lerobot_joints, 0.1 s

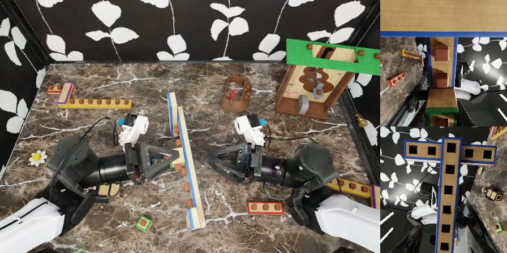R joints 28 74 20 62 -52 86, 215 -37 238, 16 98 8, 16 6 -99, 55. L joints -27 66 23 41 51 -80, 218 47 237, 21 -98 -2, -14 -5 99, 31. Camera 1 5 712, 53 1 -85, 0 -100 -1
{"right_j1.pos": 28.5, "right_j2.pos": 74.4, "right_j3.pos": 19.7, "right_j4.pos": 61.7, "right_j5.pos": -52.5, "right_j6.pos": 86.2, "right_grip.pos": 60, "left_j1.pos": -26.6, "left_j2.pos": 66.0, "left_j3.pos": 22.8, "left_j4.pos": 41.2, "left_j5.pos": 51.3, "left_j6.pos": -79.8, "left_grip.pos": 34}

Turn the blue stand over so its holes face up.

{"right_j1.pos": 32.6, "right_j2.pos": 78.4, "right_j3.pos": 21.7, "right_j4.pos": 63.2, "right_j5.pos": -46.7, "right_j6.pos": 86.8, "right_grip.pos": 60, "left_j1.pos": -26.6, "left_j2.pos": 66.0, "left_j3.pos": 22.8, "left_j4.pos": 41.2, "left_j5.pos": 51.3, "left_j6.pos": -79.8, "left_grip.pos": 0}
